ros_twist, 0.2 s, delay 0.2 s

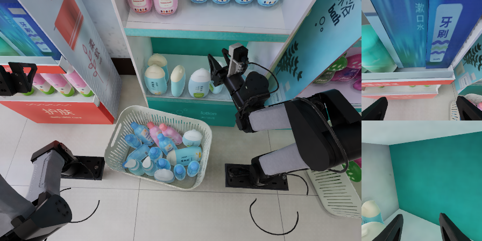R 352 -161 403, 87 48 11, 48 -88 -3, 51. L 187 363 516, 85 1 -53, 1 -100 -1, 92. Camera -99 -64 905, 39 2 -92, 5 -100 0

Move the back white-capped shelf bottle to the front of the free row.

right_twist: {linear: {x: 0.040, y: -0.013, z: -0.023}, angular: {x: -0.21, y: 0.25, z: 0.14}}
right_gripper: {position: 0.051}
left_twist: {linear: {x: 0.000, y: 0.000, z: 0.000}, angular: {x: 0.00, y: 0.00, z: 0.00}}
left_gripper: {position: 0.092}
